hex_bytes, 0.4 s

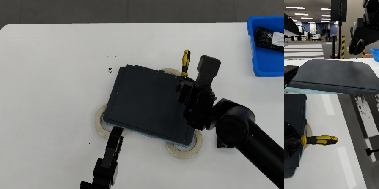R 133 1029 410, -9 76 64, 96 25 -16, 5. L -67 985 233, 25 19 95, -5 98 -18, 60. Camera 1154, 0 94 33, 100 0 0

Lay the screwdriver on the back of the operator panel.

6396617098A177F72EFFF7226AA7E47B08007F34C3
